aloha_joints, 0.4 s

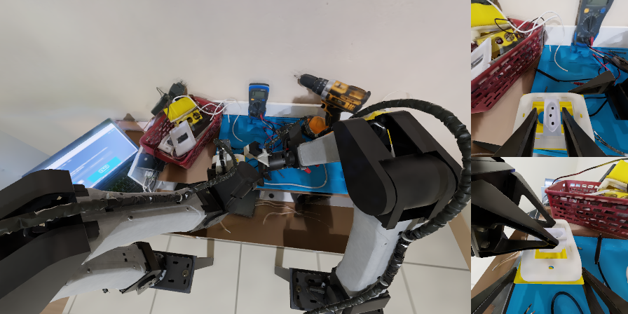R joints 16 122 56 1 -68 -63, 315 21 26, -10 94 -34, 99 11 0, 91. L joints -47 90 31 12 -45 -37, 308 71 62, 84 13 -53, 14 -99 -2, 37. Camera 54 -8 561, 48 9 -87, 11 -99 -5
[-0.825, 1.577, 0.533, 0.207, -0.779, -0.638, 0.40, 0.278, 2.124, 0.977, 0.012, -1.187, -1.108, 0.97]

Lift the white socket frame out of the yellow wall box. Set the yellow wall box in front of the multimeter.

[-0.822, 1.578, 0.536, 0.209, -0.756, -0.642, 0.21, 0.277, 2.136, 0.978, 0.004, -1.160, -1.109, 0.78]
